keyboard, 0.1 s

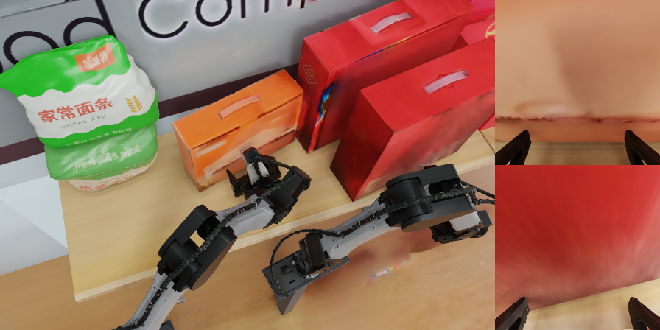R 427 1004 473, -24 35 90, 97 5 24, 93. L -7 997 516, -48 35 81, 86 -2 51, 93. Camera 1046, 0 89 46, 100 0 0

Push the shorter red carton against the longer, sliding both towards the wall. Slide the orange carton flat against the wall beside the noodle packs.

R> a10 f1 w9 i2 q2 j1 L> a7 f1 w9 e3
